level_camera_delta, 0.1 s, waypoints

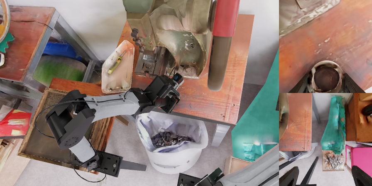R 256 550 172, 14 89 44, 96 -1 -28, 92. L -83 855 312, 35 87 35, 70 1 -72, 57. Camera 870, -24 90 36, 97 25 0

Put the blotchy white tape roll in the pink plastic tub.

R500500500500500500500 L490450502497500504460
